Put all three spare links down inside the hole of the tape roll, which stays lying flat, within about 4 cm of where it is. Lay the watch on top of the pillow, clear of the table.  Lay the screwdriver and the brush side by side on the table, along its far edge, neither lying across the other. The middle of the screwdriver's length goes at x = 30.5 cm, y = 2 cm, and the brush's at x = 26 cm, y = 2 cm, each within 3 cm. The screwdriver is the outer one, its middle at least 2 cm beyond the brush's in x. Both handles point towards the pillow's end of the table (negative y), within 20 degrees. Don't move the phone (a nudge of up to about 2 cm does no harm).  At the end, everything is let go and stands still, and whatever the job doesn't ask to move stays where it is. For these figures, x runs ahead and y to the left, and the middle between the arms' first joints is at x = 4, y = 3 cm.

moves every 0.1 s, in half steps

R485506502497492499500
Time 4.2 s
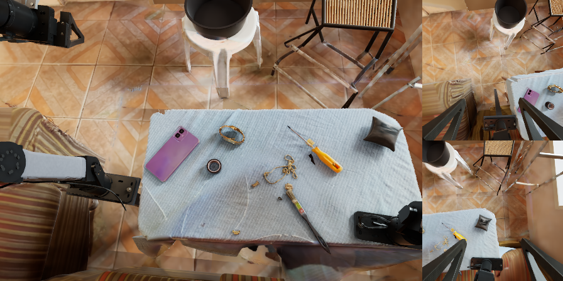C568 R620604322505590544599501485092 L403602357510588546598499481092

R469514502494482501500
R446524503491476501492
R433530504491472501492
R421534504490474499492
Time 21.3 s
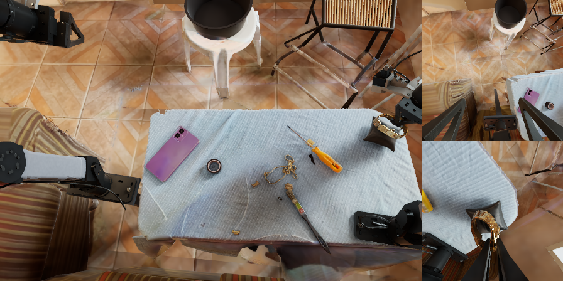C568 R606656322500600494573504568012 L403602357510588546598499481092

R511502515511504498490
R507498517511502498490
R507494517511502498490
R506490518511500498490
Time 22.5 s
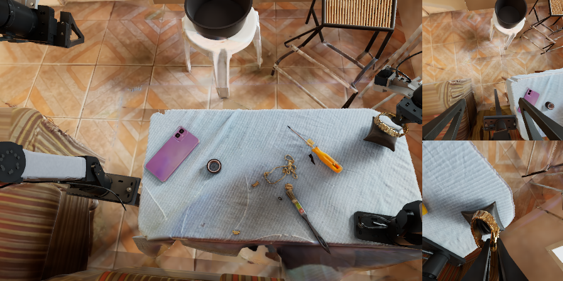C568 R607657323500600498574502567012 L403602357510588546598499481092

R500494504
R500496504
R500496504
R500496504
R500496504
R500496504
R502498503
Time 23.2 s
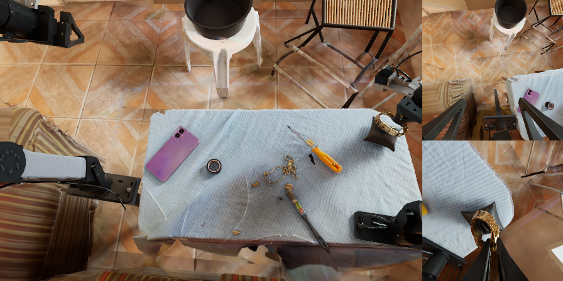C568 R607656324500600499574501567012 L403602357510588546598499481092

R501498502
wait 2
R499504494
R497508490
R494510485
R492516479
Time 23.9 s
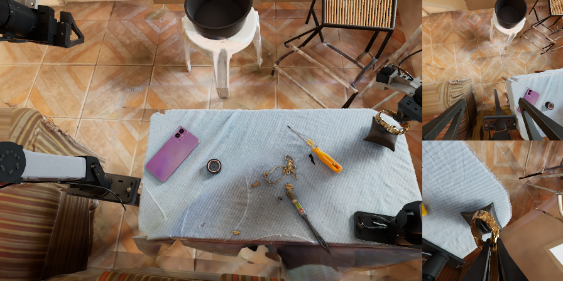C568 R607655324500600501574499567012 L403602357510588546598499481092

R494524478
R495526480494500501490
R495526484
R495524487
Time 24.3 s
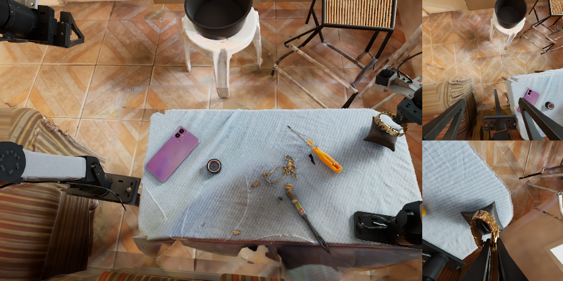C568 R607656323500600501574499567012 L403602357510588546598499481092

R495522484
R495520484494500501490
R495520484494500501490
R495520484494500501490
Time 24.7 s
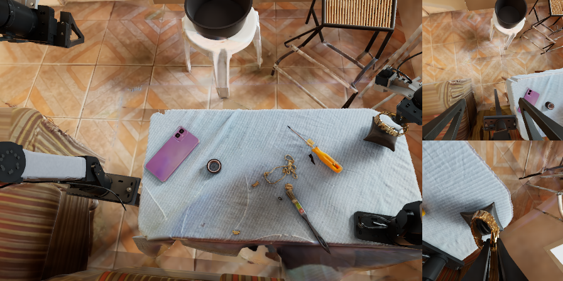C568 R607657323500600501574499567012 L403602357510588546598499481092

R495520484494500501490
R495514487
R496508493
R496504498
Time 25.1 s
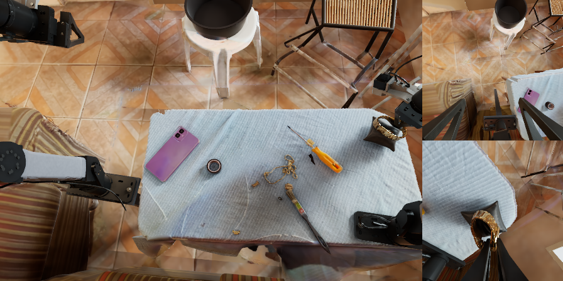C568 R607658322500600499574500567012 L403602357510588546598499481092

R496504498
hold
hold
hold
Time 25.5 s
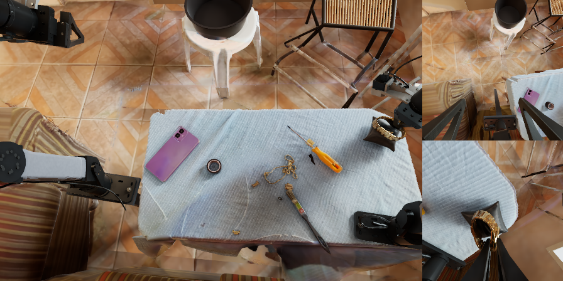C568 R607659322500600499574500567012 L403602357510588546598499481092

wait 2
R500504500497500499514
R501506497496500500510
R501506497496500500521
R502506499496500500512
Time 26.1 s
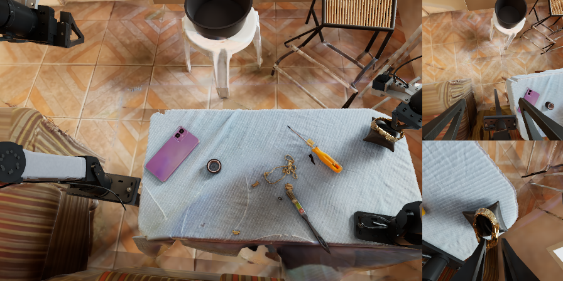C568 R606659322500600499574500567030 L403602357510588546598499481092

R502506499496500500507
R502506499
R502506499
R502504499
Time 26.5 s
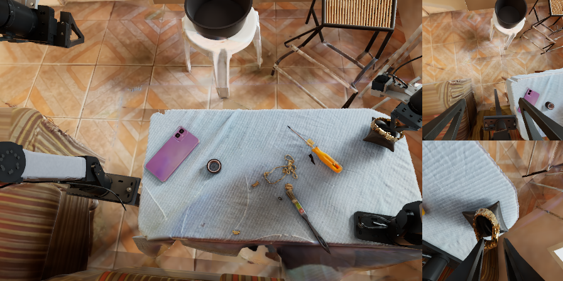C568 R606659321500600498574501567034 L403602357510588546598499481092

R501488502504500500500
R502472503512500497500
R501456506520500498500
R501442506526500497500
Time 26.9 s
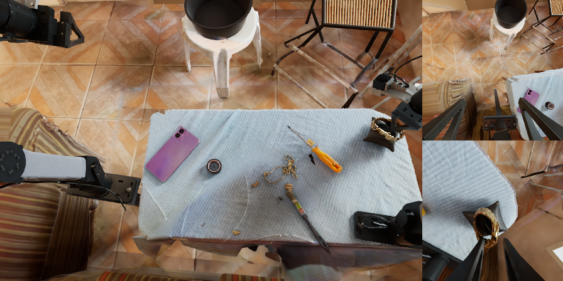C568 R606657322500600501574499567034 L403602357510588546598499481092

R483442498521500497500
R461450488512500497500
R436472477
R425488467497502499500
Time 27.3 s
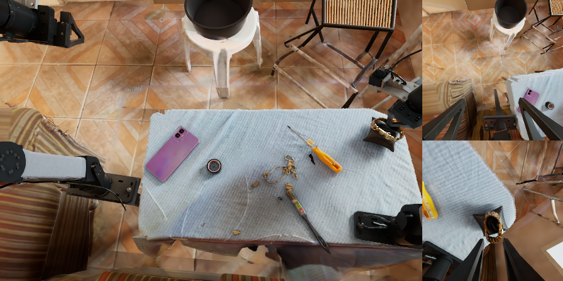C568 R599652322500600509572494569034 L403602357510588546598499481092

R425498462497506499500
R427508454495508499513
R429512453495510499513
R429510458496510498507
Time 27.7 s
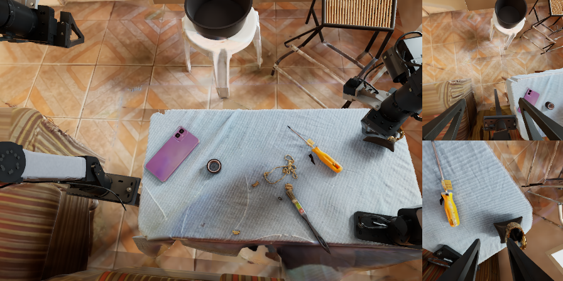C568 R584653317499600506570496571046 L403602357510588546598499481092

R459504468499512498500
R458506471499512498500
R454510471499512498500
R441512469499508498500
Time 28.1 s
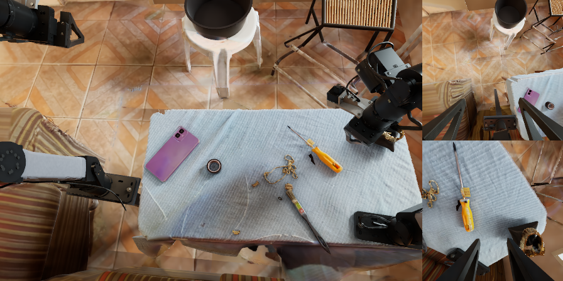C568 R574655312499600504571498570046 L403602357510588546598499481092

R454514476501508497500
R468518484498510497500
R473522490498510497500
R475522493501506497500
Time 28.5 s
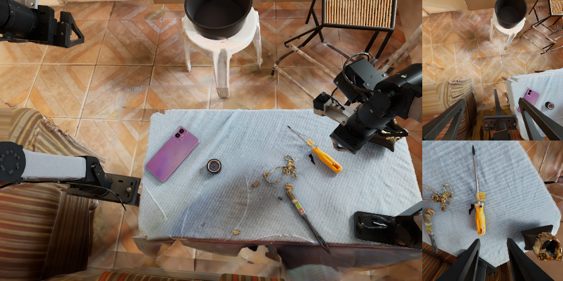C568 R568657308500600501572499569046 L403602357510588546598499481092

R476518495
R484514500503504498500
R489516502502504499500
R492518502
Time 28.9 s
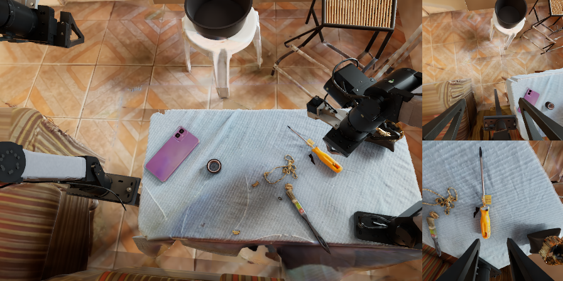C568 R565658307500600501573499568046 L403602357510588546598499481092

R491518501500504500500
R491518501
R493520500498502501500
R494520501
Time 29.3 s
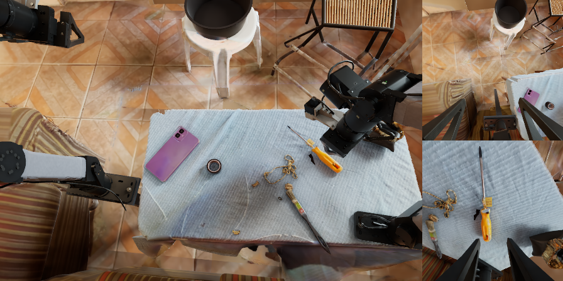C568 R564660308501600500574499567046 L403602357510588546598499481092

R496516500
R497512499
R497508499
R497506499
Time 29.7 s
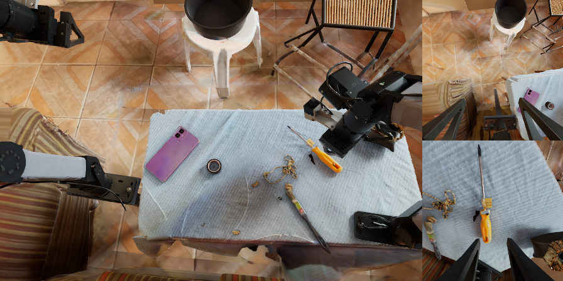C568 R564661308501600500574499567046 L403602357510588546598499481092

R497506499
R497506499
R497504499
hold
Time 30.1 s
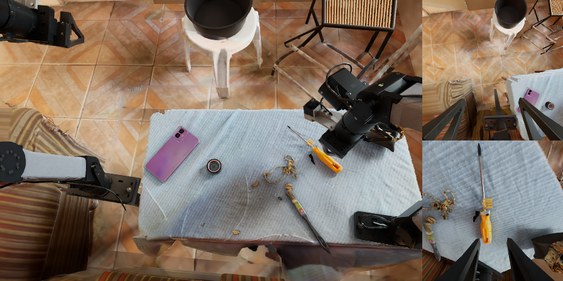C568 R564662308501600500574499567046 L403602357510588546598499481092

hold
hold
hold
hold
R490512487497500499500
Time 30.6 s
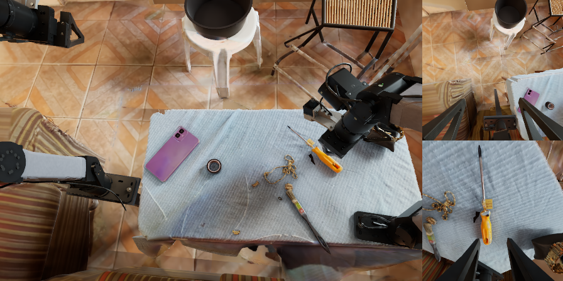C568 R563662308501600500574499567046 L403602357510588546598499481092

R482524476
R484522477
R490528487
R496528500
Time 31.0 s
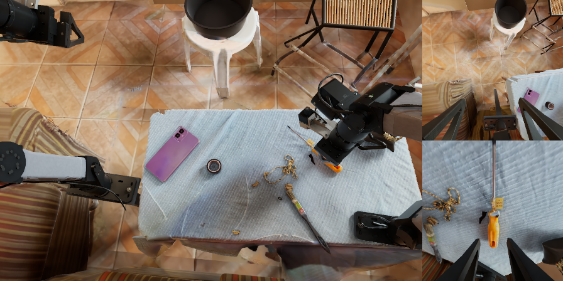C568 R561666304501600499573500568046 L403602357510588546598499481092

R498532504
R496528505
R494522506
R494520506
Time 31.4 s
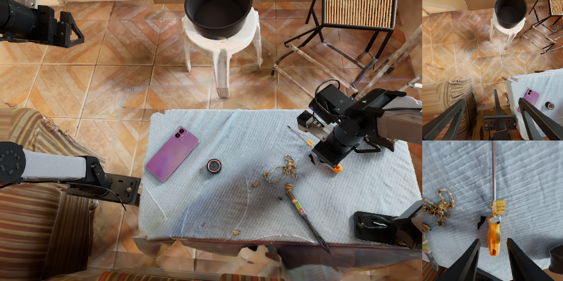C568 R561670303501600499574500567046 L403602357510588546598499481092

R496520505
R498516504
R499514503
R499512503
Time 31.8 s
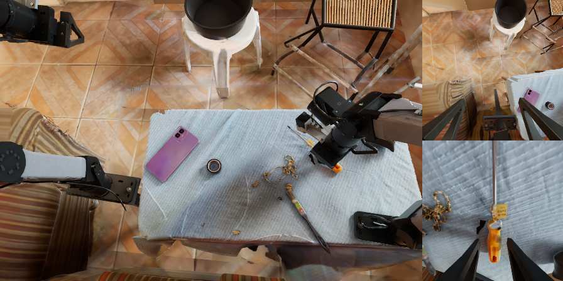C568 R561672304501600499574500567046 L403602357510588546598499481092

R501510502
R501508502
R499504503
hold
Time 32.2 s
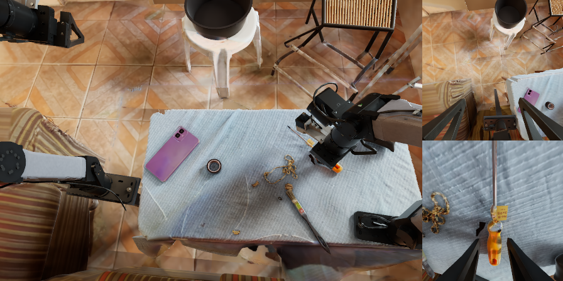C568 R561673304501600500574500567046 L403602357510588546598499481092

hold
hold
hold
hold
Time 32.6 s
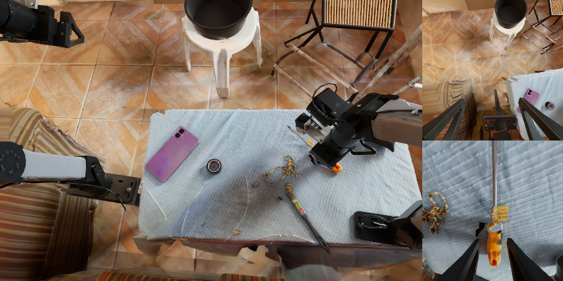C568 R561673304501600499574500567046 L403602357510588546598499481092

hold
hold
R501498502500500500460
R501498502501500502460
R501498502501500502475
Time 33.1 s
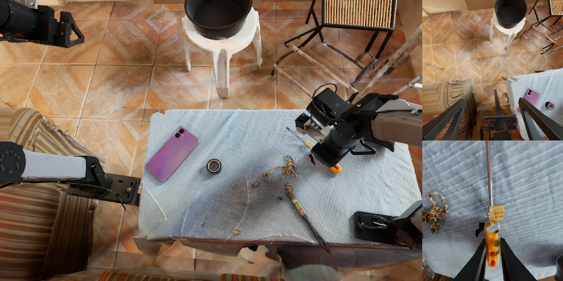C568 R561674304501600499574500567023 L403602357510588546598499481092

R501498502500500500478
R501498502500500500478
R499498503500500500478
R499498503
R498498501
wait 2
R501492502
R501484502
R498470501
R500456500
R493442504
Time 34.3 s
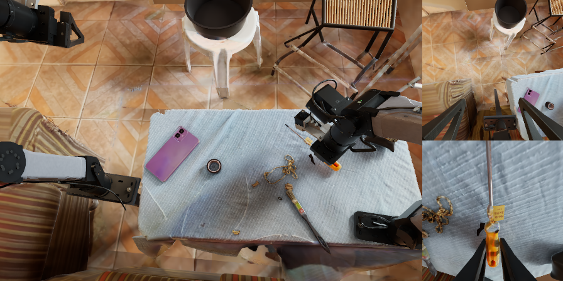C568 R560671305500600500574500567023 L403602357510588546598499481092

R487430505
R467438519499492498490
R452456525496484498490
R446478526494478494490
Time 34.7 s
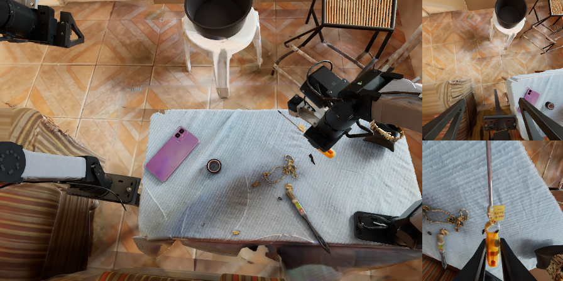C568 R552662312498600503572500570023 L403602357510588546598499481092

R444494527492474493490
R444496530494472494490
R439494535494470494490
R436496537495470496490
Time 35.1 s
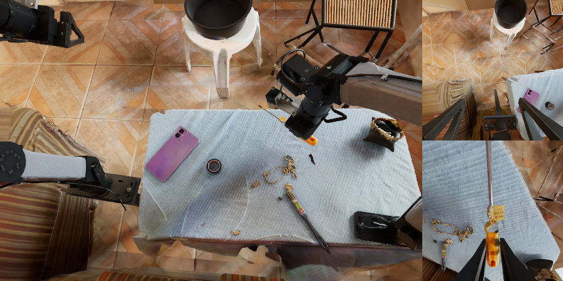C568 R541662321498600502563499578023 L403602357510588546598499481092

R435498535494468494490
R438498533494468494490
R439506530494468494490
R446514526493468492490
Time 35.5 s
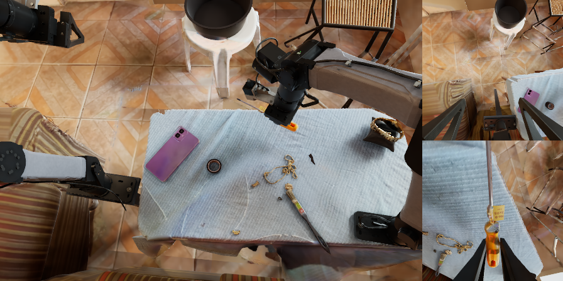C568 R529662330498600503552499586023 L403602357510588546598499481092

R454520520493470492490
R474516503493478492490
R486522496493478492490
R492524493493476492490
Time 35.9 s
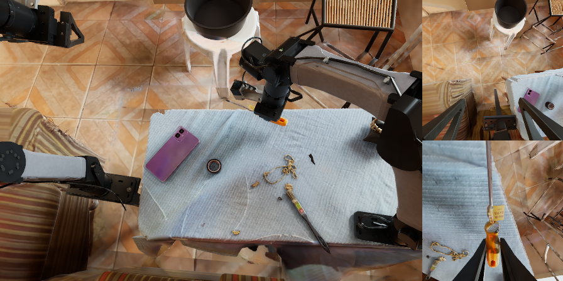C568 R523665334499600502543499590023 L403602357510588546598499481092

R489530497494476494490
R488530495495476496490
R492522493495482496490
R488516495499480498490
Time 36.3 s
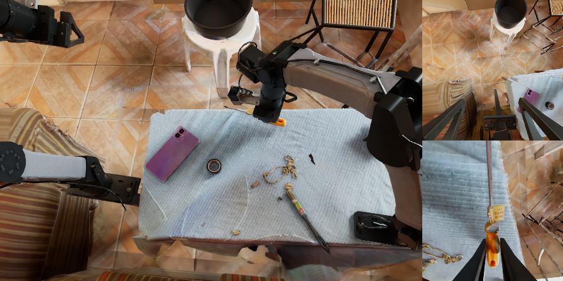C568 R523669334501600499535500594023 L403602357510588546598499481092

R487516498500478500490
R489518497500474500490
R489522497500476500490
R491524496500468500490
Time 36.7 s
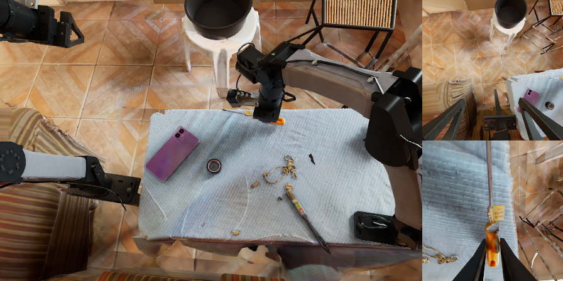C568 R522670335500600500526500597023 L403602357510588546598499481092

R492528493499462498490
R493526492499470498490
R497524490496478498490
R499522487496486498490
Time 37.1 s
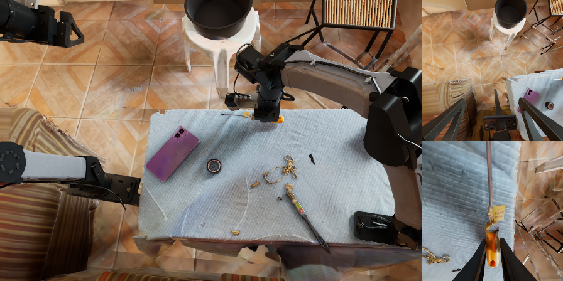C568 R521671335500600501514499599023 L403602357510588546598499481092

R499520487496492498490
R499520487496494498490
R499518487496496498490
R498516489496496498490
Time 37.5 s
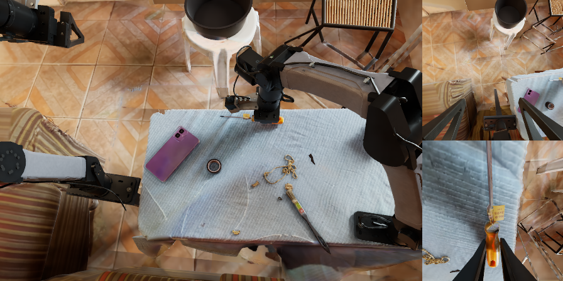C568 R522672334500600500512500599023 L403602357510588546598499481092

R498512492
R500506496
hold
hold
R502502499500500500519
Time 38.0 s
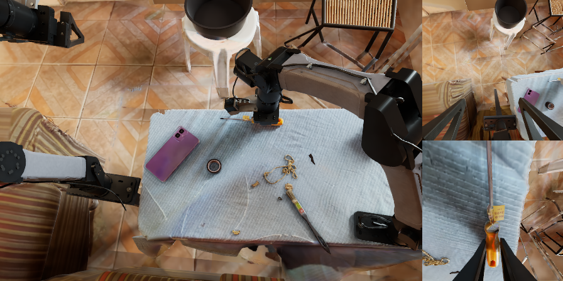C568 R521673334501600500511500599024 L403602357510588546598499481092

R501502497500500500519
R501502497499500498516
R498496501
R498494504
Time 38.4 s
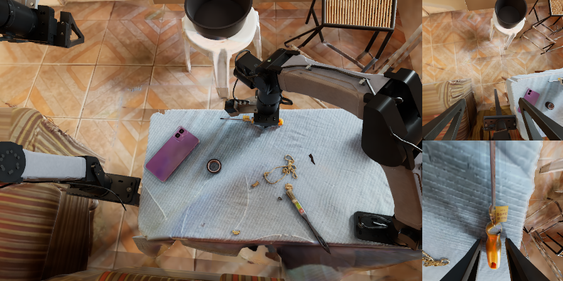C568 R522674333501600499511501599040 L403602357510588546598499481092

R498494504
R497482506504500502500
R496468509506500506500
R493446511509500508500
R491424512514500513500
R496410498514502513500
